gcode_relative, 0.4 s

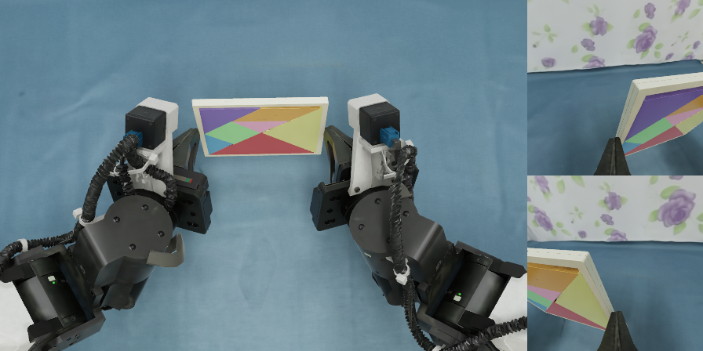R 264 -77 143, 88 33 -34, 29 -94 -16, 0. L 261 72 144, 88 -35 -33, -30 -94 17, 0. Camera 2 1 853, 30 -1 -96, 0 -100 1

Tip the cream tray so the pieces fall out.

T1 G91 G1 X-1.4 Y0.0 Z-1.8 A-0.2 B-6.3 C0.1 S0.0
T2 G91 G1 X-2.0 Y0.3 Z-0.8 A0.1 B-6.4 C-0.2 S0.0
